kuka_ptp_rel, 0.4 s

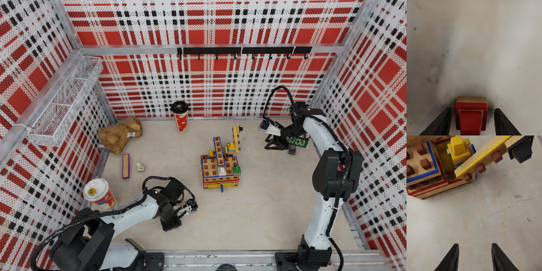R joints -3 120 108 -69 -34 -75, 440 -231 160, 15 55 -82, 96 -26 0, 39. L joints -34 75 30 -38 5 36, 156 178 17, 5 -15 -99, -95 -33 0, 49. Camera -122 57 899, 64 0 -77, -1 -100 -1

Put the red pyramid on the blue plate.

R: GRIP(37.6)
L: PTP_REL {A1 -0.08, A2 0.34, A3 0.26, A4 -0.18, A5 -0.01, A6 -0.10}
L: GRIP(46.1)
